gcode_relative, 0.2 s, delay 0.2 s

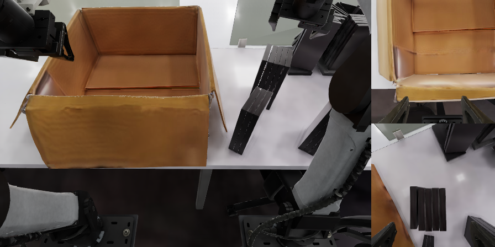R 442 -275 266, 45 -18 -87, -39 -92 -1, 93. L 263 273 307, 45 0 -89, 0 -100 0, 68. Camera -91 9 555, 61 0 -79, 0 -100 0

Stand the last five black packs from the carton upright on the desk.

T1 G91 G1 X0.0 Y0.4 Z-0.9 A0.0 B0.0 C0.0 S93.2
T2 G91 G1 X0.0 Y0.0 Z0.0 A0.0 B0.0 C0.0 S68.5
